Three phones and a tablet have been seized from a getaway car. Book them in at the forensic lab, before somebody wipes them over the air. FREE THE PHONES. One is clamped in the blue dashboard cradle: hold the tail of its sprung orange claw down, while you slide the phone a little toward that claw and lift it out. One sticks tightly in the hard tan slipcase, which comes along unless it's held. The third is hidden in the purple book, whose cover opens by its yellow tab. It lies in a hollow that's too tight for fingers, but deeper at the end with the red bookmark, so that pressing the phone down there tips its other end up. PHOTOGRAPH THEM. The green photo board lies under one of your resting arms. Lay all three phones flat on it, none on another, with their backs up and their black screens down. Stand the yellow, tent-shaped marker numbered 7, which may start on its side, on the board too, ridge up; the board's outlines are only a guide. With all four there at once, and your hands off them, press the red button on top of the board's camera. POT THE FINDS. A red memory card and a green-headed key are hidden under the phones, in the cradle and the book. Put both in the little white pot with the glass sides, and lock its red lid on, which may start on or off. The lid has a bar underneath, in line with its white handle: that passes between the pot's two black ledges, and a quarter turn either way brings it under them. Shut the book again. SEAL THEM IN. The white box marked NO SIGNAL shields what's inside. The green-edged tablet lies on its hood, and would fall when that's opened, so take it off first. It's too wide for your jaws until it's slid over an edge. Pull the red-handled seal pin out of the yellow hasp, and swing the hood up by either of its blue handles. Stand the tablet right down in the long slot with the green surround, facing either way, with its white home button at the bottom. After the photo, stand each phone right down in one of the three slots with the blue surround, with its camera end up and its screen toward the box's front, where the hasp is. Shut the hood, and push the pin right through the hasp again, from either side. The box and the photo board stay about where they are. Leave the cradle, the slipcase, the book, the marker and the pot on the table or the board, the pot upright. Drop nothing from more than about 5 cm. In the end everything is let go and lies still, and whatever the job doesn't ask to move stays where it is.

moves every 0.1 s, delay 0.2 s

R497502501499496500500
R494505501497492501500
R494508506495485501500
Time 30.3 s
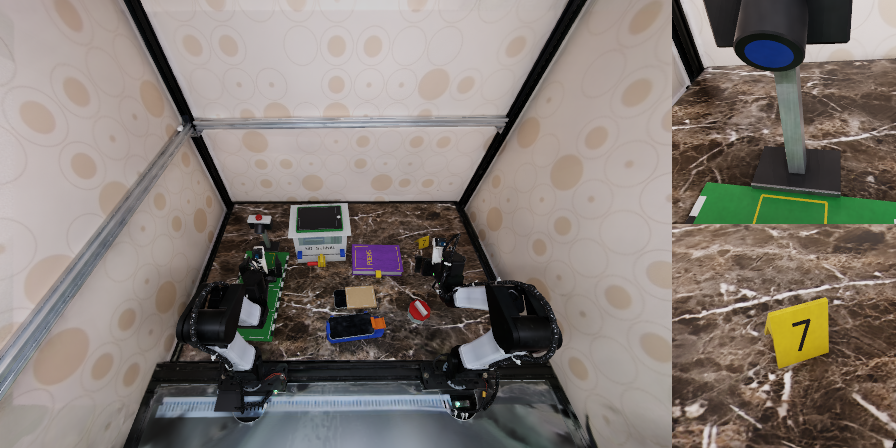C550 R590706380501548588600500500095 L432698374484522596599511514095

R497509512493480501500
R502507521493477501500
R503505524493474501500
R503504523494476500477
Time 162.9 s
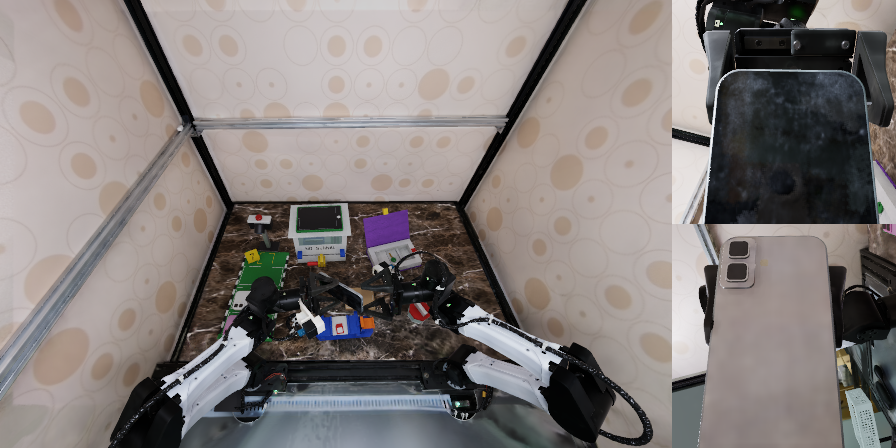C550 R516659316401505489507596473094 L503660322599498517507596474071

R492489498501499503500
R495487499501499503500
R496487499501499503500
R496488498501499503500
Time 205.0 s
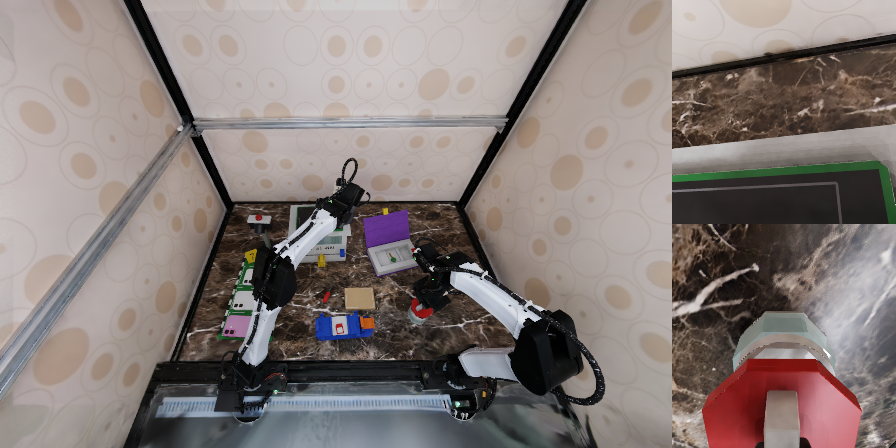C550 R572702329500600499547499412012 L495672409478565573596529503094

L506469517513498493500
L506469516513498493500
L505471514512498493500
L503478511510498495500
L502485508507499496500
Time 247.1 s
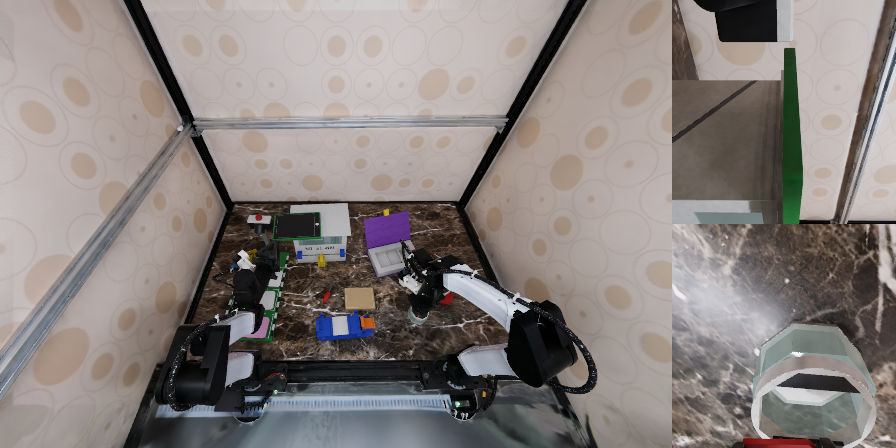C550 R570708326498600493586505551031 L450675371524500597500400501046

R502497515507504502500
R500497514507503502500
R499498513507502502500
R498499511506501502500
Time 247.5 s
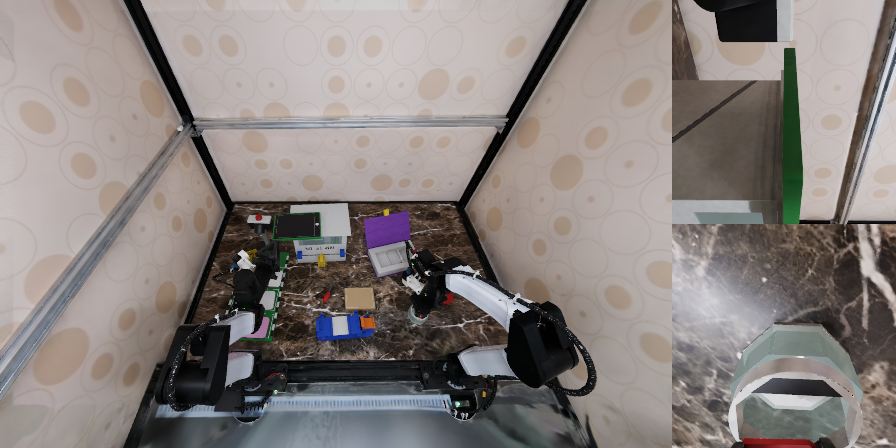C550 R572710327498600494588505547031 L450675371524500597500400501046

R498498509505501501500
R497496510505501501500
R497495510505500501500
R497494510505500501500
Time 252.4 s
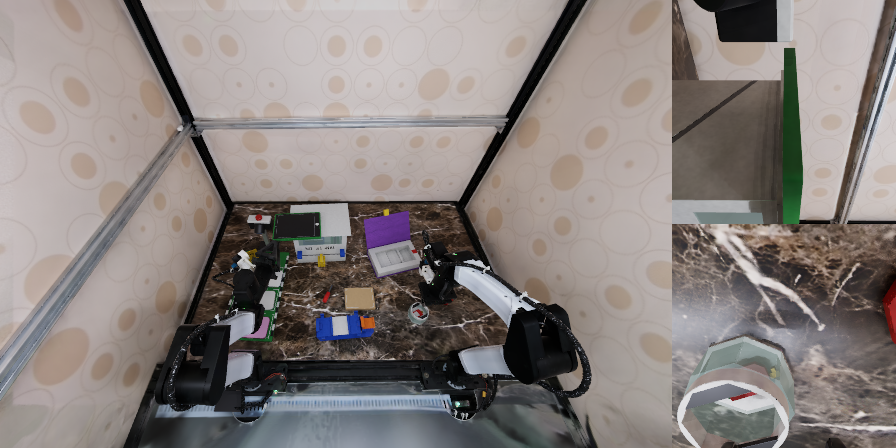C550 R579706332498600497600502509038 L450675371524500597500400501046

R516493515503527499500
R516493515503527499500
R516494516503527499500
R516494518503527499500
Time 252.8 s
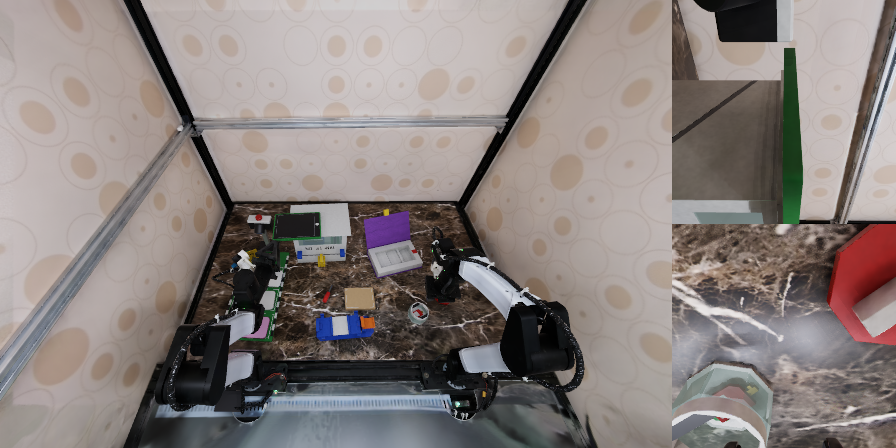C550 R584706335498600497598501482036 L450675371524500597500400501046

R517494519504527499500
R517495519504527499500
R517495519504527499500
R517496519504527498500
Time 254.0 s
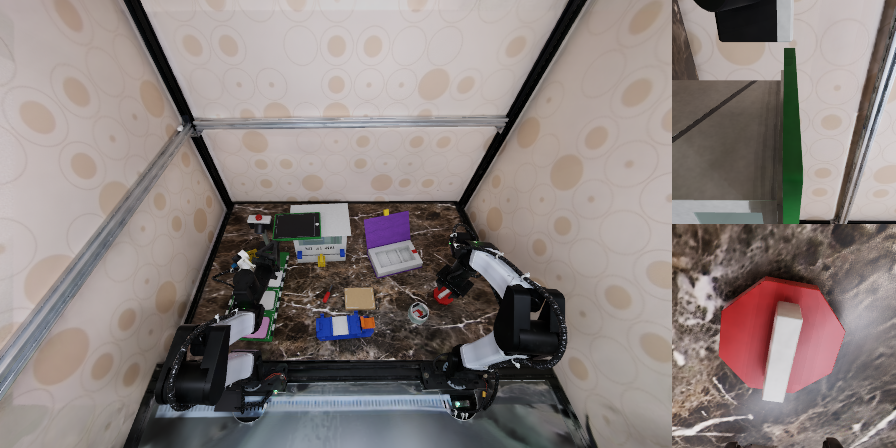C550 R596708342499600498564499423036 L450675371524500597500400501046

R511496512503512498500
R509495511503509498500
R507495510503506498500
R507494509503504499500
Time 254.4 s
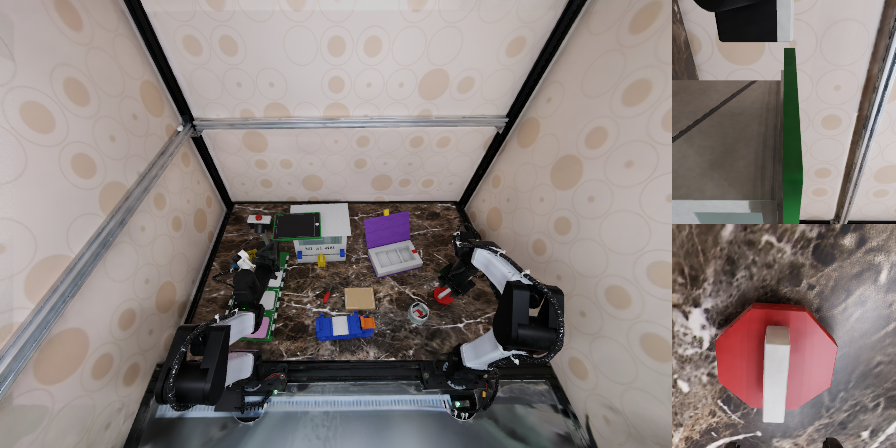C550 R598708344499600498555499416036 L450675371524500597500400501046

R506494509503503499500
R506494508503502499500
R504494509503501499500
R504494509503501499500
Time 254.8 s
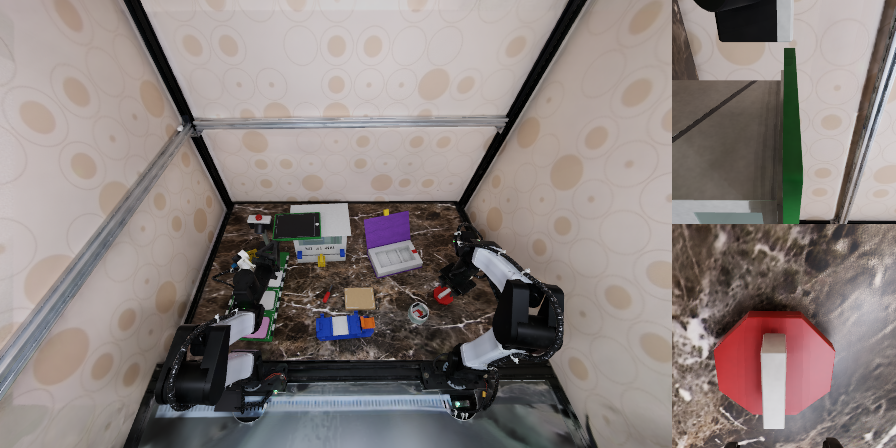C550 R599709344499600498552499414036 L450675371524500597500400501046

R504495507
R503497504
R502499501
hold
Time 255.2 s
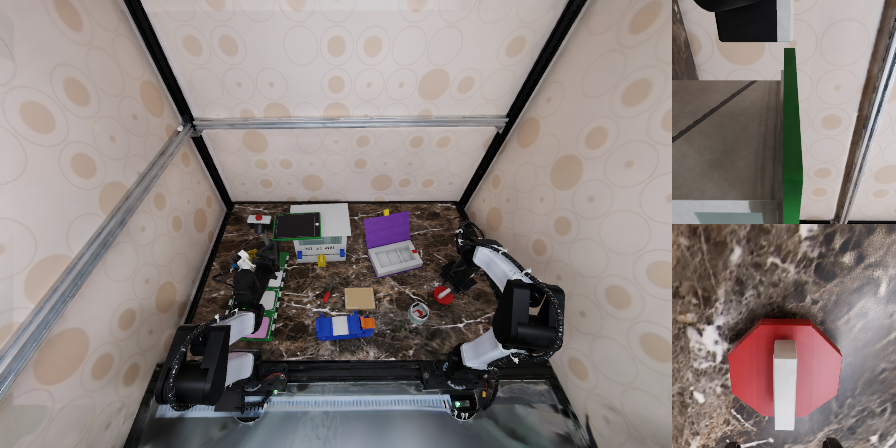C550 R600707346499600501551501414036 L450675371524500597500400501046

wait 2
R501502503501500499500
R501505506503500499500
R501513507503500499500
R501519506503500499500
R500519501
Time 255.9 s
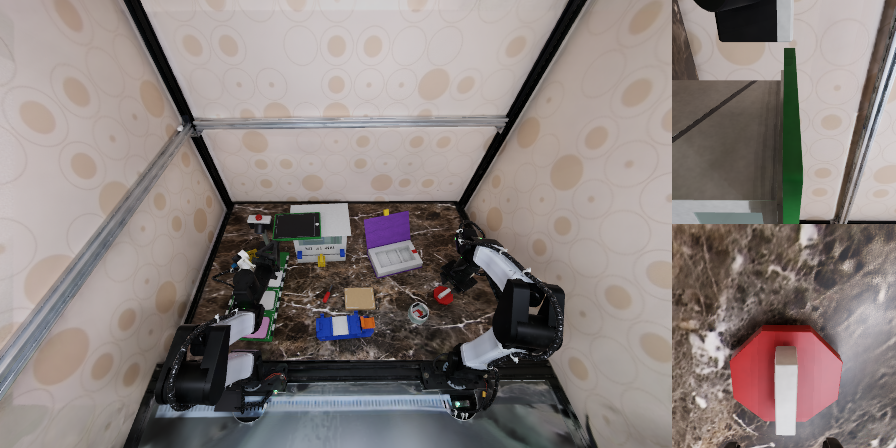C550 R600707348500600502551502414036 L450675371524500597500400501046

R499520497
R499518496
R498518495499500500500
R498517494
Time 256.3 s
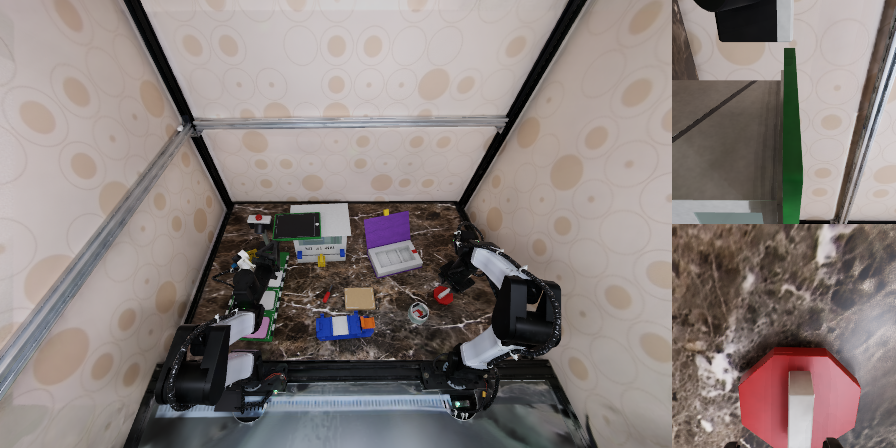C550 R601711349501600504551503414036 L450675371524500597500400501046

R498515493497500501500
R498514491497500501500
R497513490497500501500
R497511489497500501500
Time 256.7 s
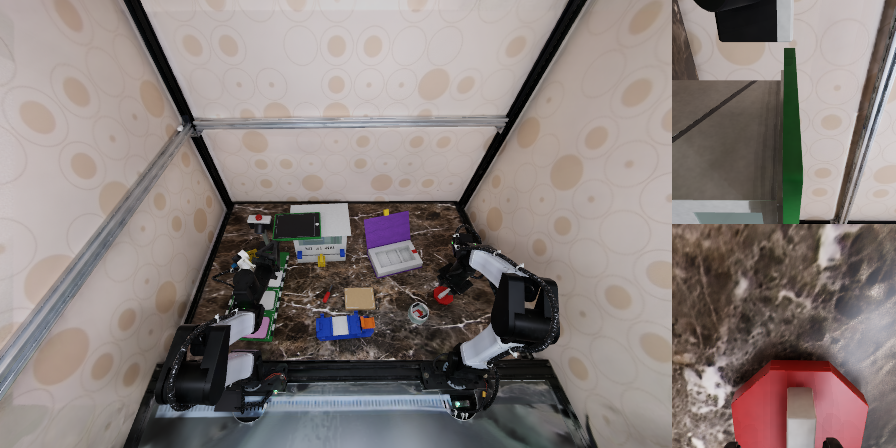C550 R601715349501600504550503414036 L450675371524500597500400501046

R497509490496500501500
R498508491497500501500
R498507491497499501500
R498505492
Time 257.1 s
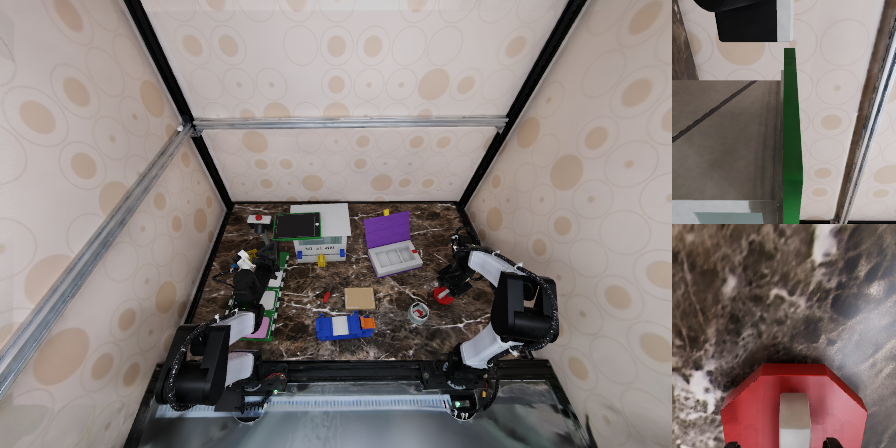C550 R601717348501600502550502414036 L450675371524500597500400501046

R498505491
R498505492498500501494
R498505492498500501494
R498504493498500501488
R498502496499499500488
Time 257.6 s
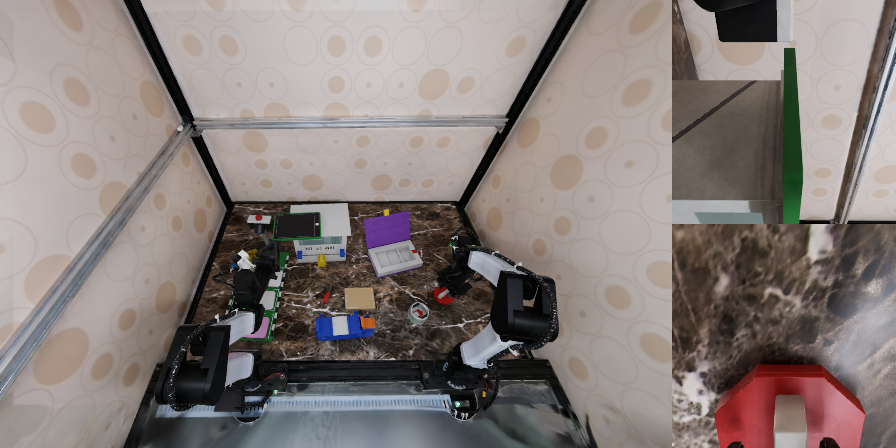C550 R601717347500600501550501413032 L450675371524500597500400501046

R498501498500499500488
R499500499500500500489
R499500500500500500490
R499499501500500500493
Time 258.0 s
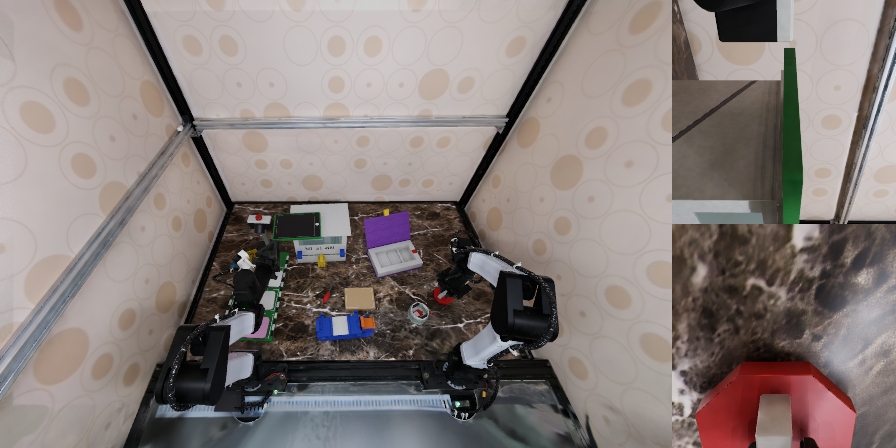C550 R600718346500600500550500413015 L450675371524500597500400501046

R499499501500500500493
R499499501501500500495
R500499502501500500495
R500499501501500500504
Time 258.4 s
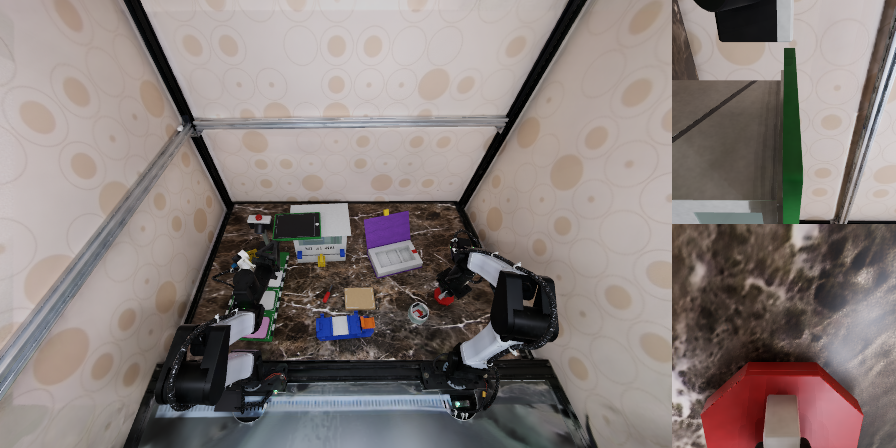C550 R600718346500600500550500413012 L450675371524500597500400501046

hold
hold
hold
hold
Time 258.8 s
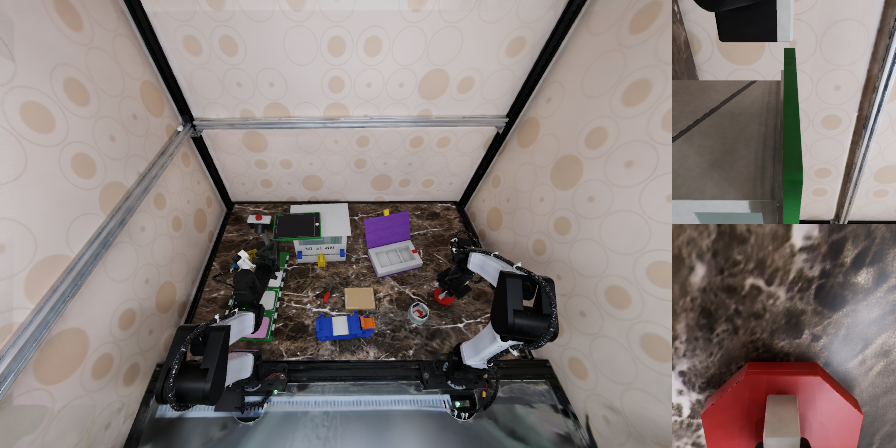C550 R600718346500600500550500413012 L450675371524500597500400501046

hold
R499496495498500500500
R498494490496500501500
R496485485495501501500
R494477481495501501500
R488469481496502500500
R482466482498503500500
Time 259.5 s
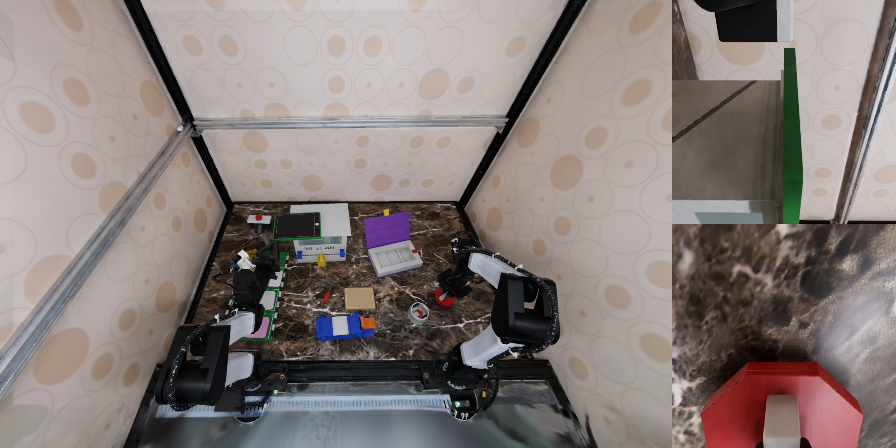C550 R600717343500600498550498413012 L450675371524500597500400501046

R475468484499504500500
R472472483499505500500
R470477482499506500500
R468480482499507500500
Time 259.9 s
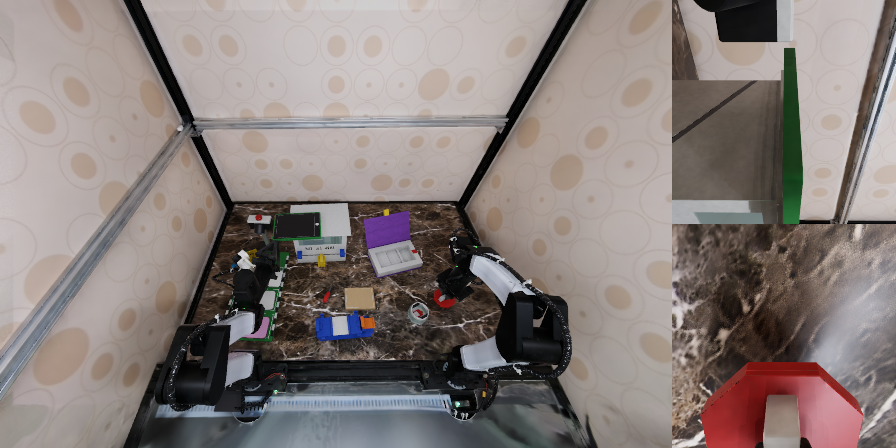C550 R594707338500600499549499413012 L450675371524500597500400501046

R467485483500507500500
R467489484500508500500
R477494488499507500500
R480499489499506500500
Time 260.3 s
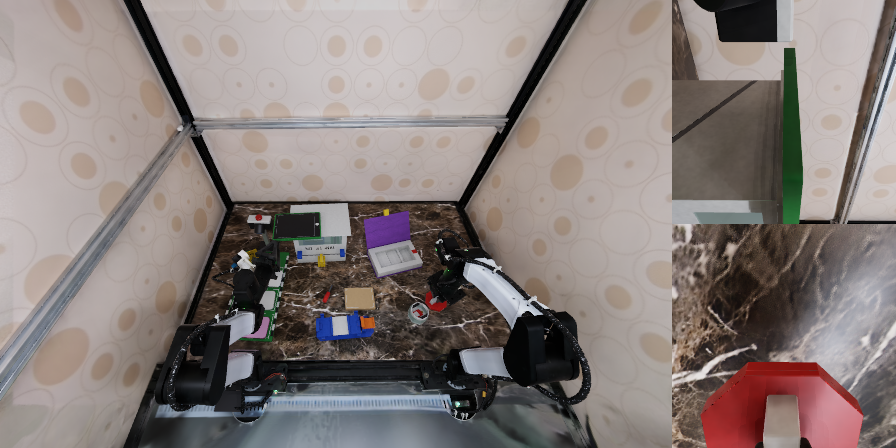C550 R583702334500600501548501412012 L450675371524500597500400500046

R482502490499505500500
R481503490500503500500
R485506493
R489509496501502500500
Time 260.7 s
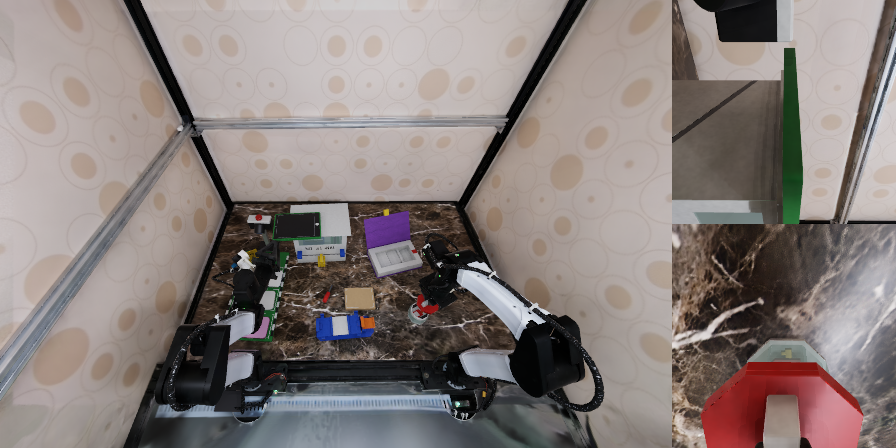C550 R576701331500600502546502411012 L450675371524500597500400500046

R491510498
R494510499
R497509501500500500500
R499509500
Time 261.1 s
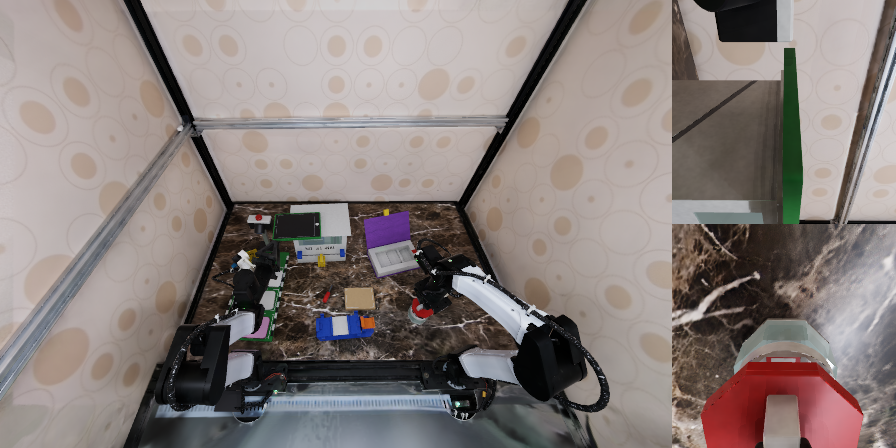C550 R572703329499600502545502411012 L450675371524500597500400500046

R500508499
R501508497498499499500
R500505498
R500504498
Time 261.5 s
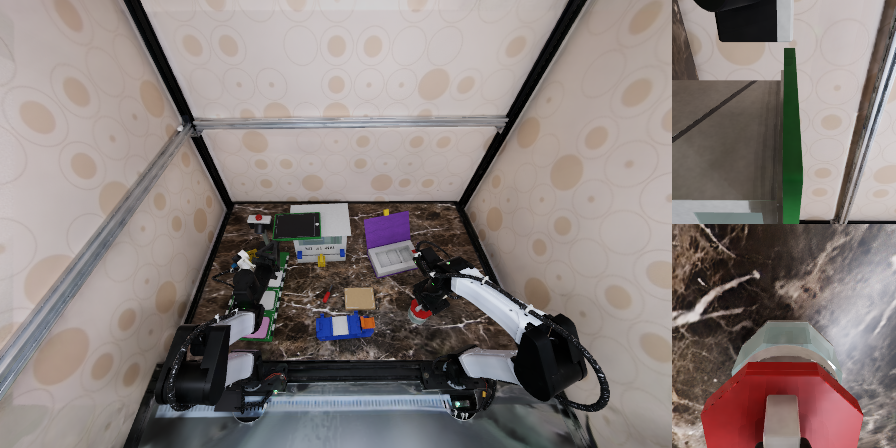C550 R572705329499600503545503411012 L450675371524500597500400500046

R500503498
R500503498
R500503498
R500503499
R500503499
R500502499
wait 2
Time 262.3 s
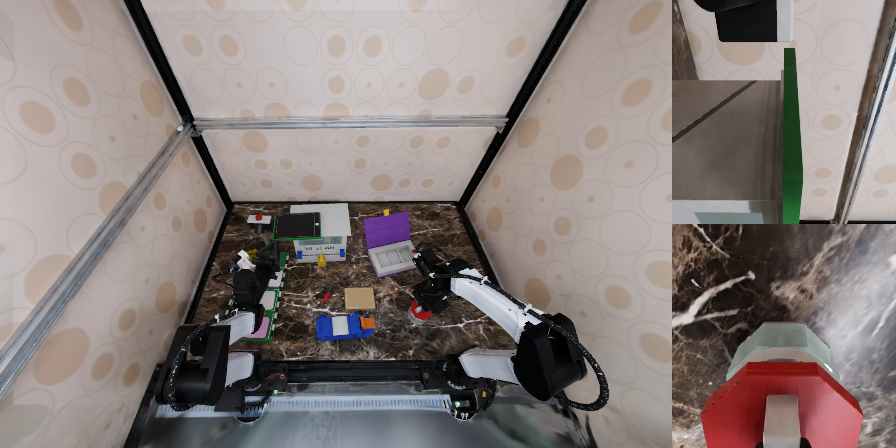C550 R572706328499600502545502411012 L450675371524500597500400500046

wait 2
R500501500
R500501501
R500502502501500499500
R500504502
R500505502
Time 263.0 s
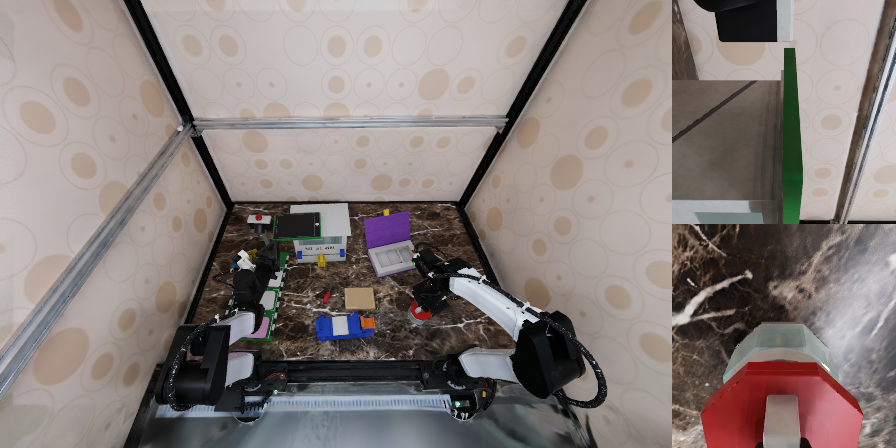C550 R572706328500600501545501411012 L450675371524500597500400500046

R501506503502501498500
R501507503503501498500
R501507503503502498500
R501506502502502498500
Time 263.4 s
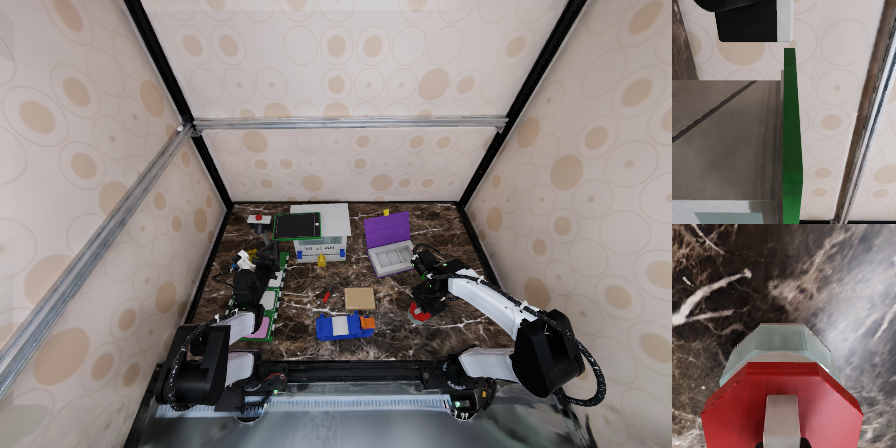C550 R572708328500600501546501411012 L450675371524500597500400500046

R501504501
R502503501
R502502500
R502503499
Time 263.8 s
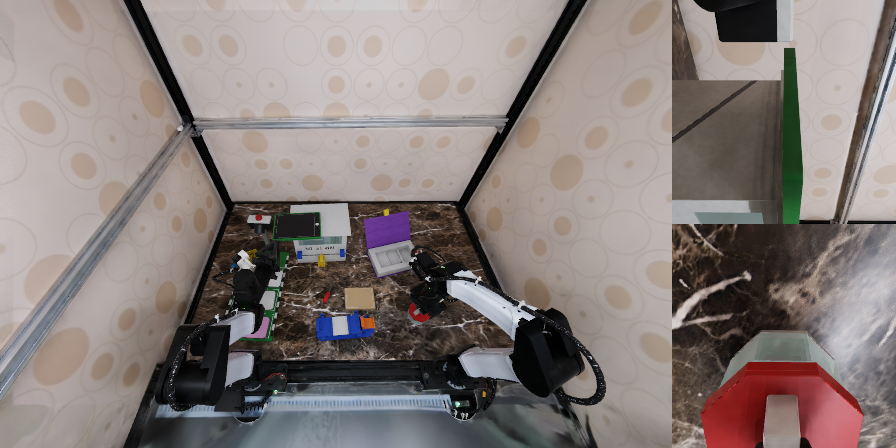C550 R572710328501600502547501412012 L450675371524500597500400500046

R502503499
R502502499
R502503499
R503503499
R502503499
R502502499
R502502499
R502502499
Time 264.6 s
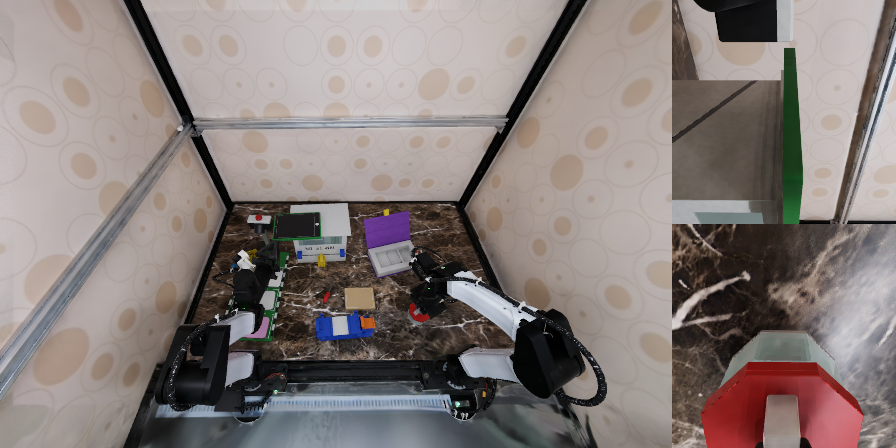C550 R572710328501600503546502411012 L450675371524500597500400500046

R502503499
R502502499
R502502499
R502502499
R502502499499500499514
R502503499499500499505
hold
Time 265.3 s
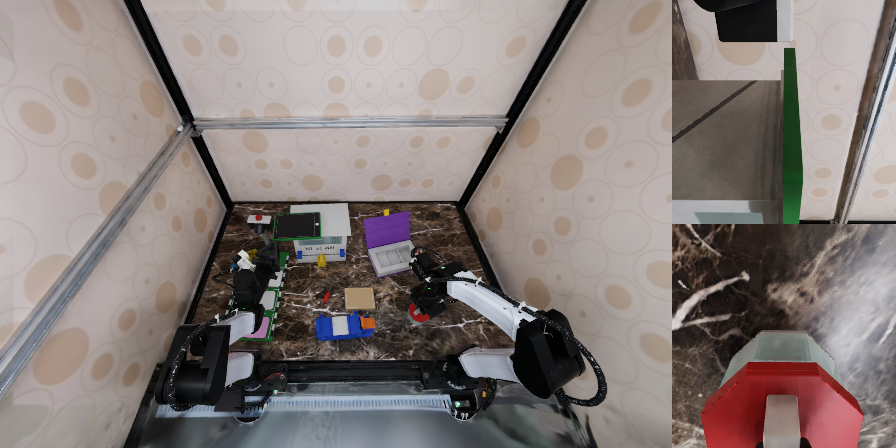C550 R572710328501600503545502411014 L450675371524500597500400501046

R500498502500499500495
R499497502500496501500
R499496501499493501500
R499495502499488502500
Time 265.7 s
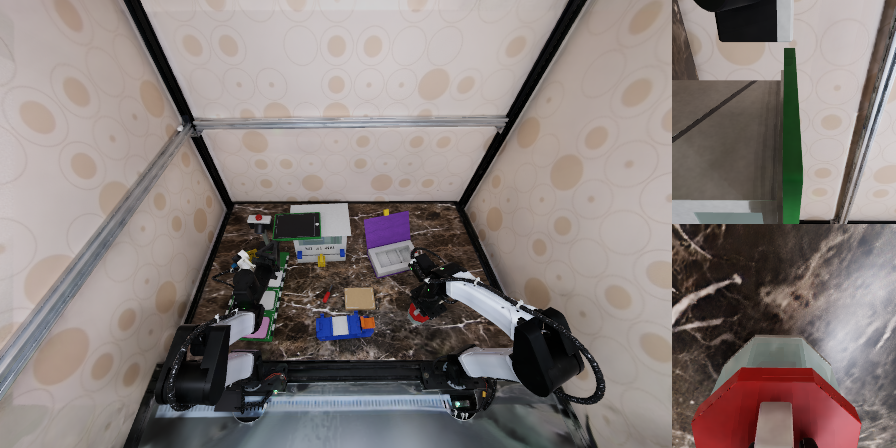C550 R572711327502600502545501411017 L450675371524500597500400500046

R499494502498485503500
R498494502498480503500
R498494503498477503500
R498494503499474503500
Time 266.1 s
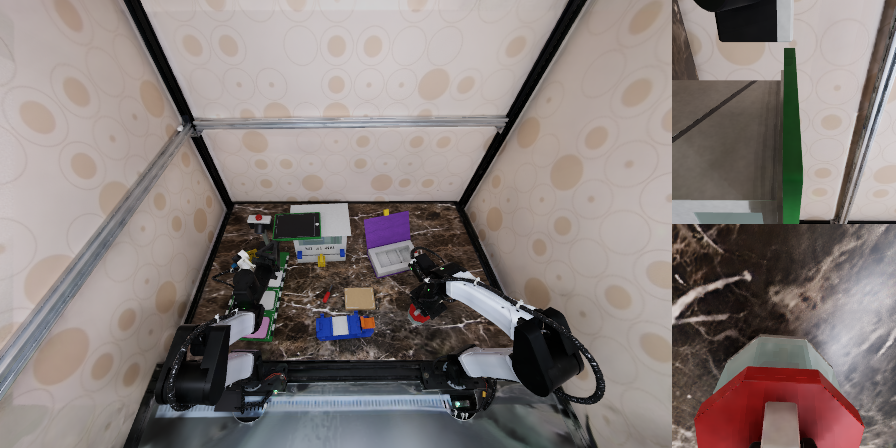C550 R572711327502600502554500416016 L450675371524500597500400500046

R498494503499472503500
R497494503499471503500
R497494503500470503500
R497494503500470503500
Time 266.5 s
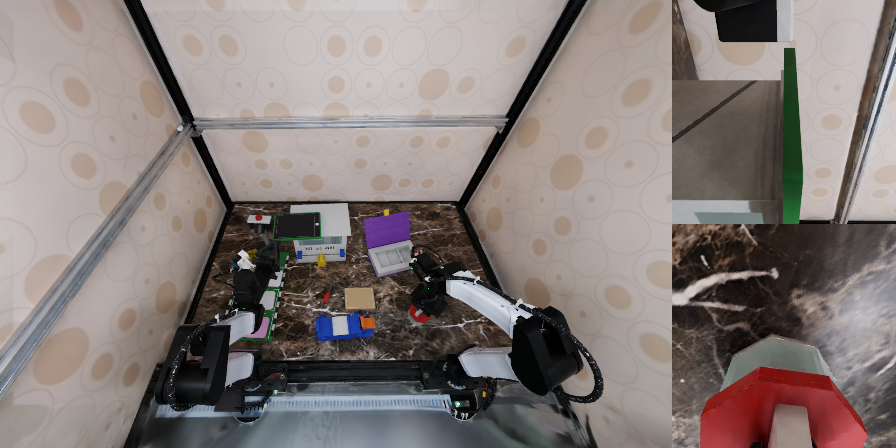C550 R572711327502600501572499431016 L450675371524500597500400500046

R497494503500470503500
R496494503500470503500
R496494503500470503500
R496494503500470503500
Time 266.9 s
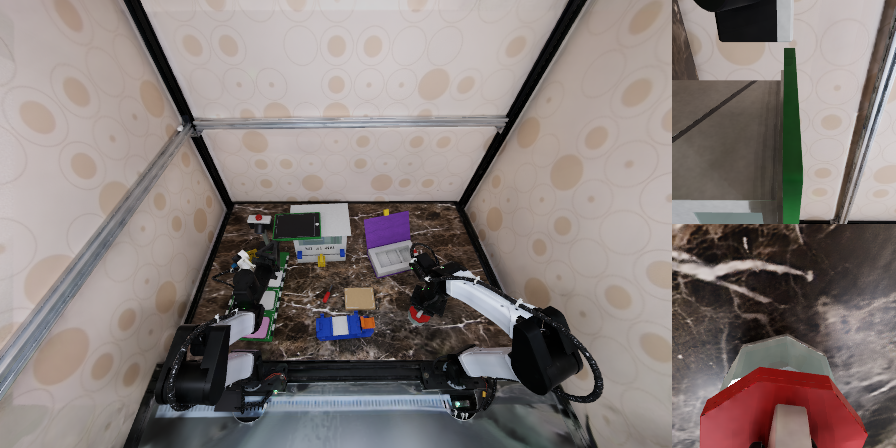C550 R572711327502600500589499454016 L450675371524500597500400500046

R496494503500470503500
R496494503500470503500
R496494503500469504500
R496494503500469504500
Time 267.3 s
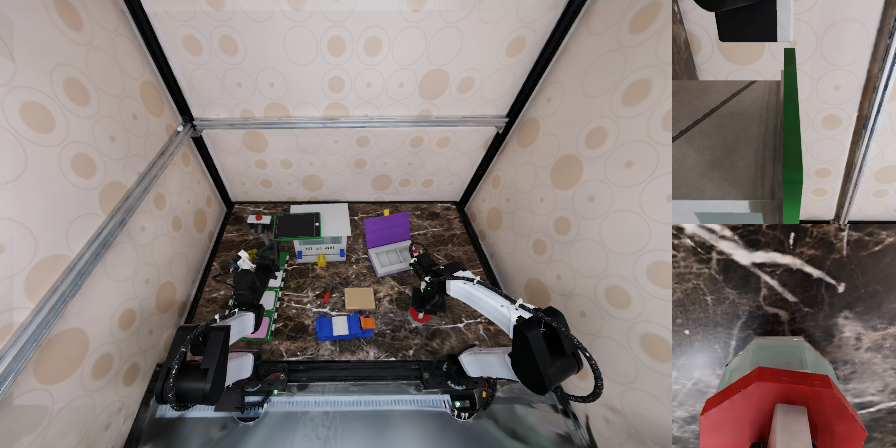C550 R573711327502600500598498480016 L450675371524500597500400500046

R496494503500469504500
R496494503500470504500
R496494503500470504500
R496494503500470503500
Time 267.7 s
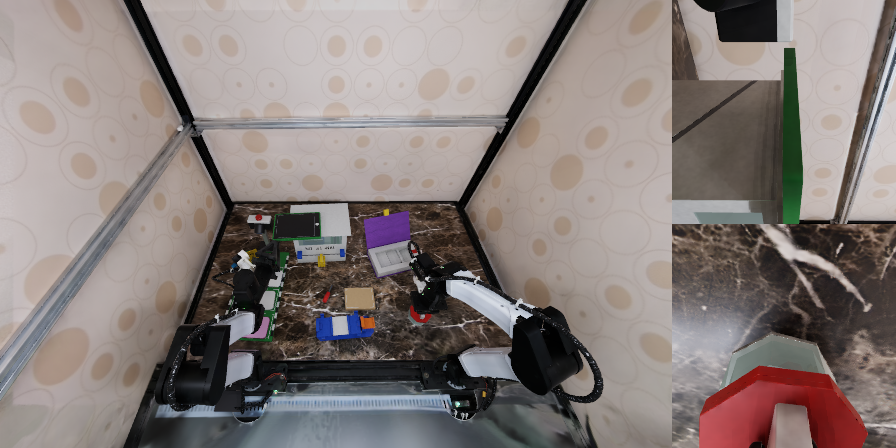C550 R573711327502600500600498508016 L450675371524500597500400500046

R496494503500470503500
R496494503500470503500
R496494504500471503500
R496494504500474503500
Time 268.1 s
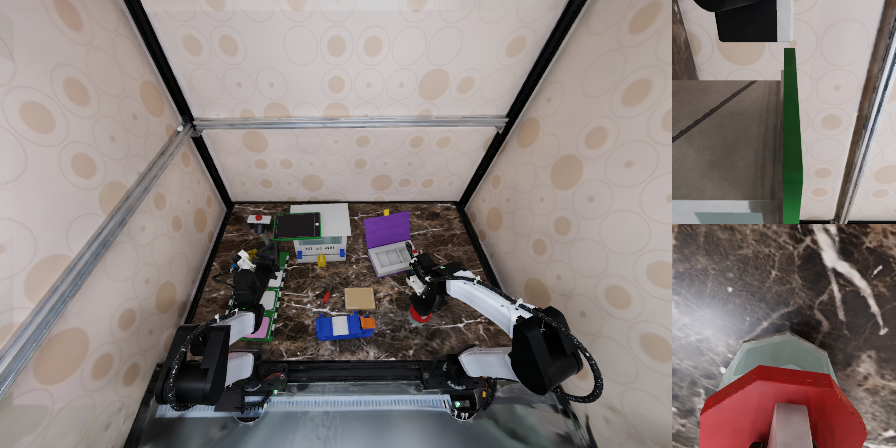C550 R573711327502600500594499535016 L450675371524500597500400500046

R496494504500477503500
R496494504501484503500
R496494504501490503500
R496494504501494503500
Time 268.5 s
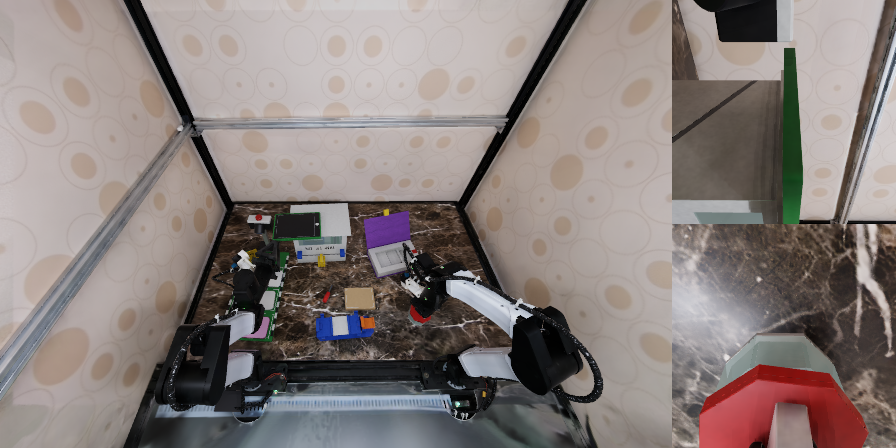C550 R573711327502600499583499556016 L450675371524500597500400500046

R496494504501496504500
R496494504501497503500
R496494504501499503500
R497495503
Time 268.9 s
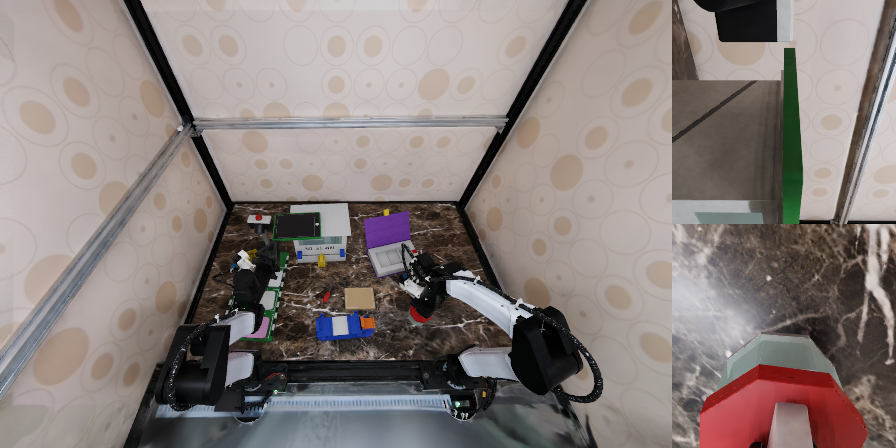C550 R573711327502600499579499561016 L450675371524500597500400500046

R498497501
R499499499
hold
hold
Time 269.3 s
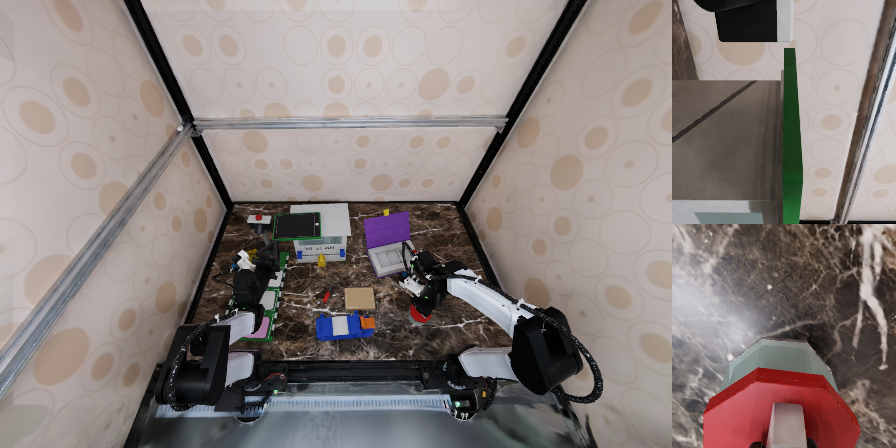C550 R572710328500600500578500562016 L450675371524500597500400500046

hold
hold
hold
R500500499499500500520 L499498502500499500500
R500500499499500500520 L497497505501497500500
